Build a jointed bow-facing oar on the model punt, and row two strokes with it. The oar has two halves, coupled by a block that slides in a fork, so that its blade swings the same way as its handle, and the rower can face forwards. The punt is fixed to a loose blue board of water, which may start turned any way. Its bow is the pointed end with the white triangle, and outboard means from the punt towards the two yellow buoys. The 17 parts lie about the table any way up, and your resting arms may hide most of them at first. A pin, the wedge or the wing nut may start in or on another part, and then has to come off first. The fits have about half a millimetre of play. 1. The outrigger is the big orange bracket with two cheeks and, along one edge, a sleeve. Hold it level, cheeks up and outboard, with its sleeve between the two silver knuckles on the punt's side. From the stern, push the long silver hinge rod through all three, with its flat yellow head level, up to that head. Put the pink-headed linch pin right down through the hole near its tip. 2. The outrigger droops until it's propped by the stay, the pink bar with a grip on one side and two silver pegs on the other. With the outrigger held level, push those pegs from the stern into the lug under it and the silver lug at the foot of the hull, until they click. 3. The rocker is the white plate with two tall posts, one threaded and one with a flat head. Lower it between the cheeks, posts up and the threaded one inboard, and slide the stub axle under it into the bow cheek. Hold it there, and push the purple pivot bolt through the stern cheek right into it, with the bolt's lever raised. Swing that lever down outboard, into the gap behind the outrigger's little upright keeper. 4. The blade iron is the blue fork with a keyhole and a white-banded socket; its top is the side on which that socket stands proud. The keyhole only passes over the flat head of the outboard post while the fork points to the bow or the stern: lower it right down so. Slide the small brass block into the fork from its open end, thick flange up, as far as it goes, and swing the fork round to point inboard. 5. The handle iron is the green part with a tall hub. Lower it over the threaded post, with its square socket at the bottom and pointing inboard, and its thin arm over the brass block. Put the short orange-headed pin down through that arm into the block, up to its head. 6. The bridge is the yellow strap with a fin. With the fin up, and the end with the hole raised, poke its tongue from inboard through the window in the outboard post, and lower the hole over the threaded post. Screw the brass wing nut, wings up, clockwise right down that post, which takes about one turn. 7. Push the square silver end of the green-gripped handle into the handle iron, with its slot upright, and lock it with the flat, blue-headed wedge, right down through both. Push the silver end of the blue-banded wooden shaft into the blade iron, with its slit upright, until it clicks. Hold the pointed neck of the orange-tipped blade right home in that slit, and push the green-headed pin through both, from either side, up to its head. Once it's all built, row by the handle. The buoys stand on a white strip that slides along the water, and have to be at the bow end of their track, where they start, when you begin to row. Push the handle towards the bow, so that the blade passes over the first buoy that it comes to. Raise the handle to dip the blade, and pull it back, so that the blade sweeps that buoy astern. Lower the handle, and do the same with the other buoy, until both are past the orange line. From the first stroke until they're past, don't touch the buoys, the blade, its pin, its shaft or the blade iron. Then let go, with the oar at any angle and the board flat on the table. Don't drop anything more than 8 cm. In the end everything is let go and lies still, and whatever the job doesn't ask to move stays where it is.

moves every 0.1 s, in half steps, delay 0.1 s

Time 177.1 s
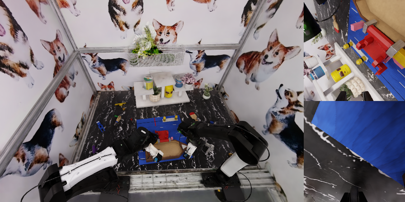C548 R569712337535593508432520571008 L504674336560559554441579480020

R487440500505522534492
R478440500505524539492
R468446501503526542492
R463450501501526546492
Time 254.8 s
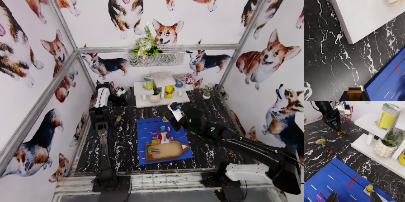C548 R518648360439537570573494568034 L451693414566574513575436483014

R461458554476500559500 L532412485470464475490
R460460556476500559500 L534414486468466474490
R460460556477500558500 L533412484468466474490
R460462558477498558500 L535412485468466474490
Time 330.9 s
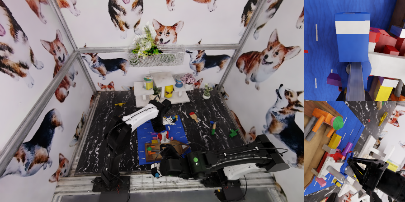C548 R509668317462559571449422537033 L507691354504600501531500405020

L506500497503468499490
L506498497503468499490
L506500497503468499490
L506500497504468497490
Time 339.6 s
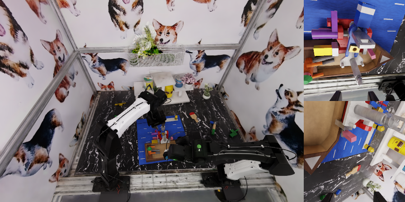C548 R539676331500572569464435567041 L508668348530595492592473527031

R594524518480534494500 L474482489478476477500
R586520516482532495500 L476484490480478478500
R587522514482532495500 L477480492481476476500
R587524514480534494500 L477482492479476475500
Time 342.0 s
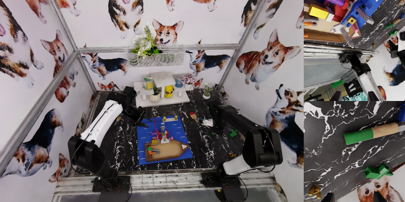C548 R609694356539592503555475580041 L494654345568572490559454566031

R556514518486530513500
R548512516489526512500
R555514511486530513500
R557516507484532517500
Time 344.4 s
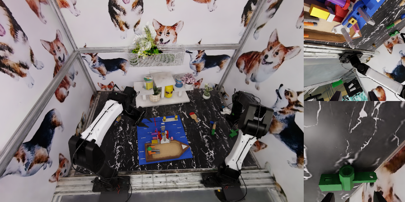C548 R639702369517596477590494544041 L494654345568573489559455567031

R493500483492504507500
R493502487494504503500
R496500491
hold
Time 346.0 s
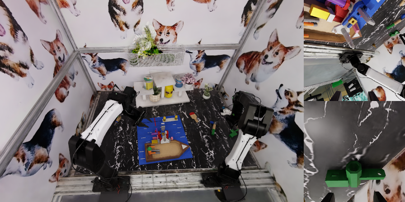C548 R639703367514595474591498542041 L494654345568573489559455567031

R506540489
R507532495505496503500
R507526499504496500500
R504520500
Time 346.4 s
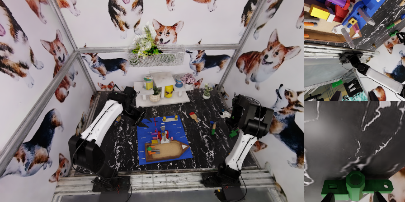C548 R639709365513596474591499542041 L494654345568573489559455567031

R504520497
R503522495
R504524493
R505524491
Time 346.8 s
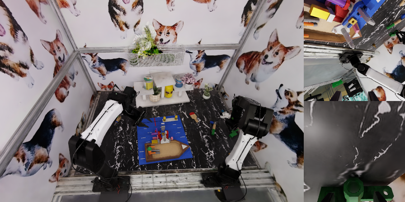C548 R640711365514596475591498542041 L494654345568573489559455567031

R504518493
R503514495
R503510495
R501508494
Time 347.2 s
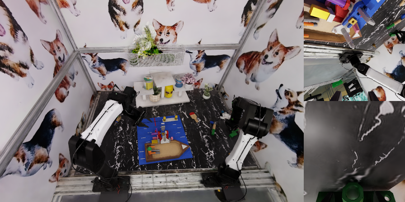C548 R640712365514596476591497542041 L494654345568573489559455567031

R501508494
R499508493
R501506494
R500504496
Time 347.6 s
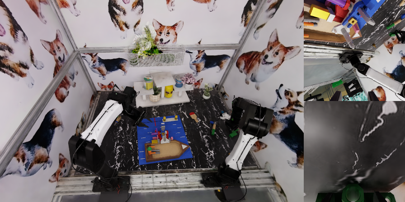C548 R640713365514596475590498543041 L494654345568573489559455567031

hold
hold
hold
hold
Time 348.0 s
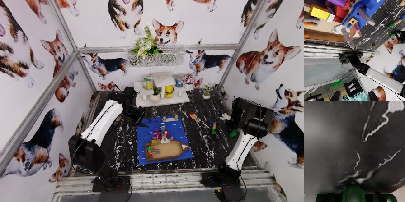C548 R640713364514596475590498543041 L494654345568573489559455567031

R500498500500500500460
R500500500500500500460
R500498500500500500479
R500498500500500500479
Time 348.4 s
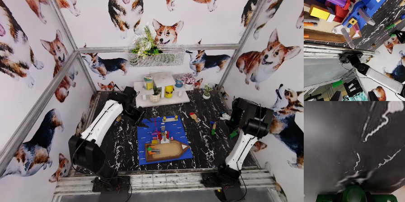C548 R640713364514596475590498543021 L494654345568573489559455567031

R500498500500500500479
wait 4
R500482500
R500464500
R489446499507498504490
R481428501515496506490
R456422497527492509490
R434422492532490512490
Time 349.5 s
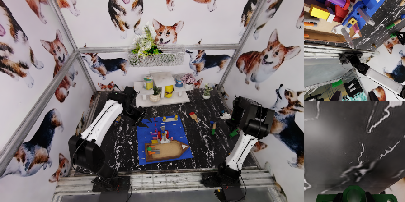C548 R638707364512597479590499544021 L494654345568573489559455567031

R427438489531490514490
R421452499533488515490
R416460506536486517490
R415464507535486516490
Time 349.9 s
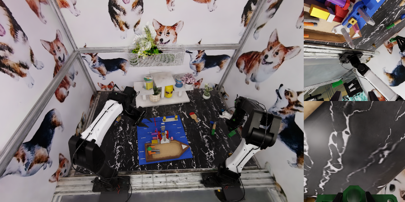C548 R627700359505599491588500548021 L494654345568573489559455567031

R414458509538486518490
R413456511539484520490
R418460509535486519490
R414460509536484521490
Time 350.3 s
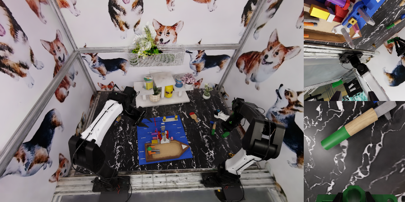C548 R614695357496600505584500554021 L494654345568573489559455567031

R409460509535482523490
R415462507533484524490
R413458506532482526490
R411458505533482527490
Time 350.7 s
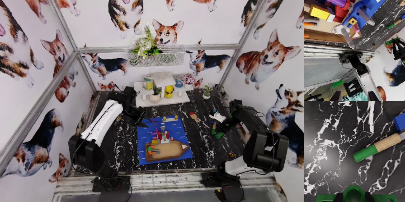C548 R602691356486598517579501561021 L494654345568573489559455567031

R414462505530484525490
R410458503531482527490
R408456504530482529490
R417460504525484529490
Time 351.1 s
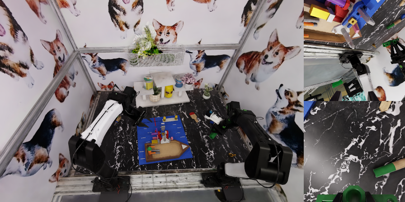C548 R590687353473593524572503569021 L494654345568573489559455567031

R413458502527482530490
R409456502526480532490
R416458501524482531490
R411454501524480533490
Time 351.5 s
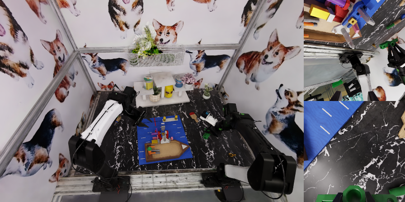C548 R578683351459587528564505577021 L494654345568573489559455567031

R410452500525480534490
R416456501522482532490
R414452500524480533490
R411448501523478534490
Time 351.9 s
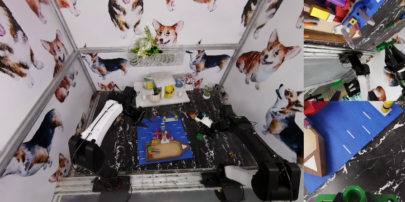C548 R566680349447579529555507583021 L494654345568573489559455567031

R419452500520480531490
R415448498521478533490
R411446498520476535490
R420450497519478533490
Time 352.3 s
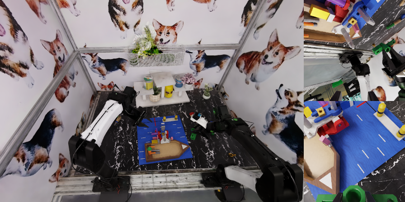C548 R555676347434571526544508590022 L494654345568573489559455567031

R416446497520476535490
R412442495519474537490
R420444497518476534490
R417442495518474534490
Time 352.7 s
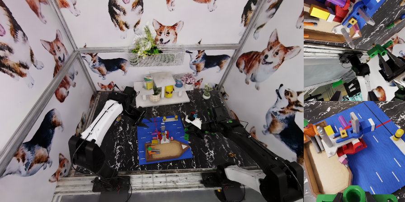C548 R543672345423561520531508595022 L494654345568573489559455567031

R412444495515470535490
R422452493513474532490
R420450494514472534490
R418446493515470535490
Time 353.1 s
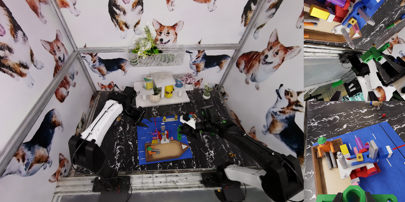C548 R533669343415552512518508598022 L494654345568573489559455567031

R423450491515472532490
R429456492512474529490
R438456493513476527490
R443460493513478527490
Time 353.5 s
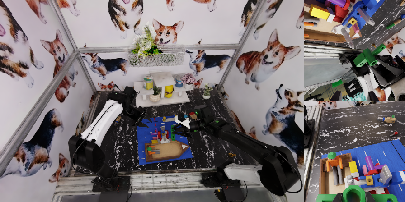C548 R523667341410543501505507600022 L494654345568573489559455567031

R453460496512482524490
R462464496513484523490
R468474497509484521490
R471482494509486518490
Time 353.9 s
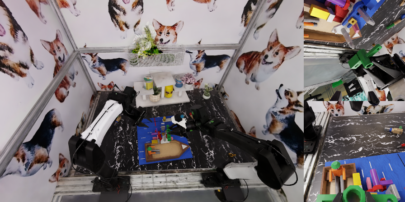C548 R518666341407538496498505600022 L494654345568573489559455567031

R476482494508488515490
R481484492508488515490
R485486494510488516490
R489492494508486515490
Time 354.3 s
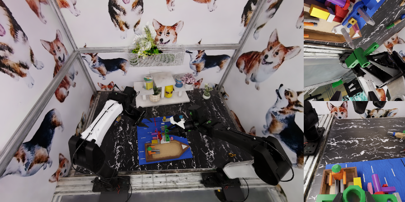C548 R516668341407535493494505600022 L494654345568573489559455567031

R491490495508488515490
R490482497509490514490
R491480495510492512490
R493480496511494510490
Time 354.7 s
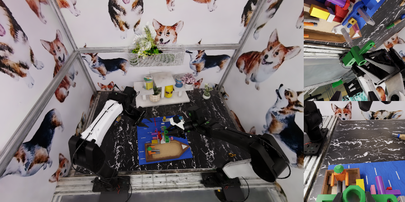C548 R515669340406533490491505599022 L494654345568573489559455567031

R492480498509494509490
R493480496509494509490
R494482499507496508490
R496486500505498507490
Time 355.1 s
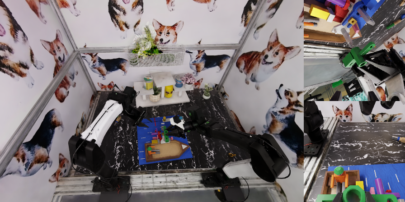C548 R515668340405531489489503599022 L494654345568573489559455567031

R497492501
hold
hold
hold
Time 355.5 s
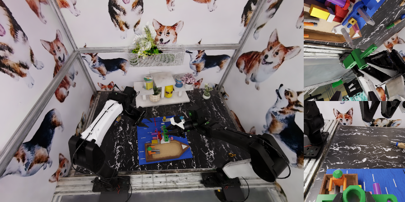C548 R515666340405529489488500599022 L494654345568573489559455567031

hold
hold
hold
hold
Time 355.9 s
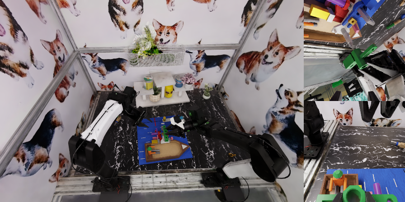C548 R515667340405529489489501599022 L494654345568573489559455567031

hold
R501504498501496498490
R501508498501490498490
R501510498498486499490
R498510499498484499490
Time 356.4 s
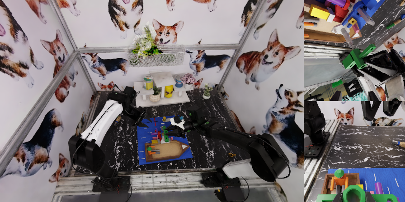C548 R515668339405529486486502599022 L494654345568573489559455567031

R499502502502488501490
R499496502504492502490
R499494502504494502490
R498494504
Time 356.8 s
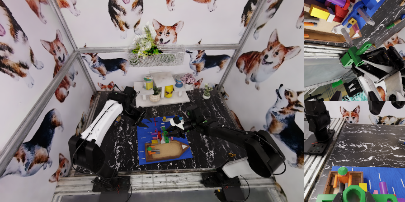C548 R515669339406529482482502598022 L494654345568573489559455567031

R497494505
R497494505
R500496504
R501498503
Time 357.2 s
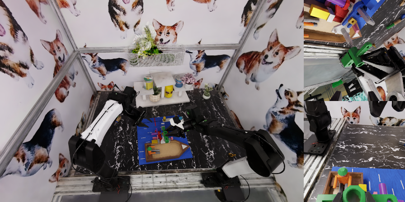C548 R514668339406529481481502598022 L494654345568573489559455567031

hold
hold
hold
hold
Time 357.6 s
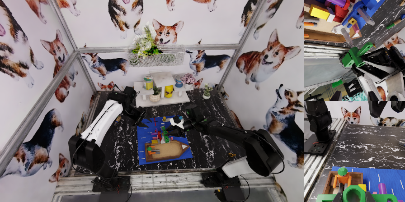C548 R515669339406529481480502598022 L494654345568573489559455567031

R501504503
R500510504
R500510504
R501506503
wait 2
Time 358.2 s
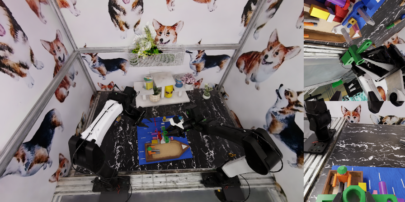C548 R515670340406529480480503598022 L494654345568573489559455567031

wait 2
R500504500504502502490
R500508500
R501512498
R502516496
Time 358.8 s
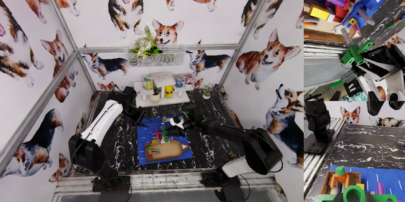C548 R514669340406528481480500598022 L494654345568573489559455567031

R504518497
R504520497
R502518496
R502518496
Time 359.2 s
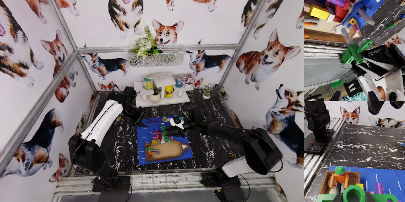C548 R514670340406528482480499598022 L494654345568573489559455567031

R502516496
R502516496495502497490
R502516496495502497490
R502516496495502497490
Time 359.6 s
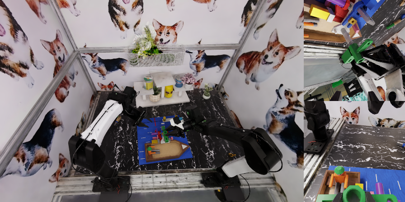C548 R515670340406528482480498598022 L494654345568573489559455567031

R502514496496502495490
R503512499496504495490
R503510499496504495490
R502510501
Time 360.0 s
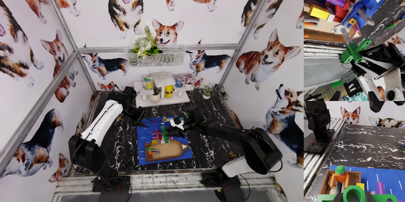C548 R515671340406528481480500598022 L494654345568573489559455567031

R502508501
hold
hold
R500494500
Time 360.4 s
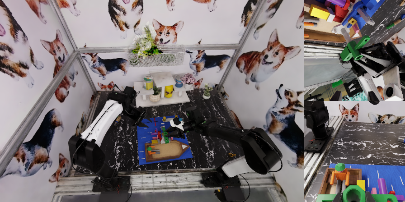C548 R515673340406529483482502598022 L494654345568573489559455567031

R500494500
R498494499
R498494499
R500494500
R499494502
R499494502
R500502500
R500512500
R500520500
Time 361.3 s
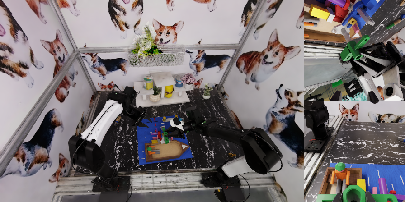C548 R515673340406530483482502598022 L494654345568573489559455567031

R500528500
R500534500
R500536500
R500536500500498500490
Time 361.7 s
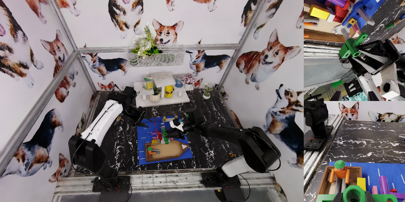C548 R515676340406529483482502598022 L494654345568573489559455567031

R500536500
R500536500
R501534498
R501530498
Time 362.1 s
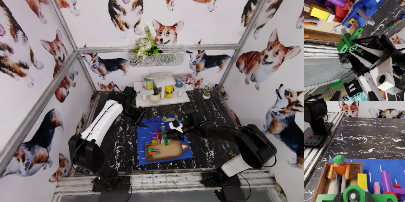C548 R515680340406530482482503598022 L494654345568573489559455567031

R501530498
R501530498
R501530498
R503530499
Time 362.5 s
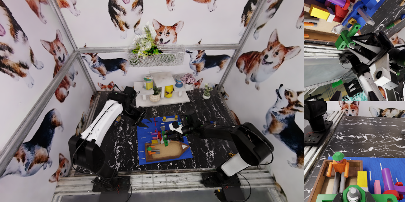C548 R515683340406529482482502598022 L494654345568573489559455567031

R503526499
R503522499
R503520499
R503520499
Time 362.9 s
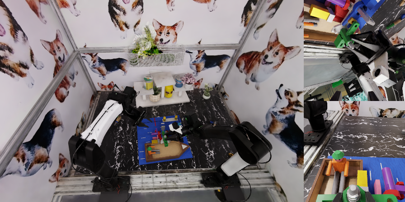C548 R515684340406529482481502598022 L494654345568573489559455567031

R503520499
R503518499
R503510499
R503506499
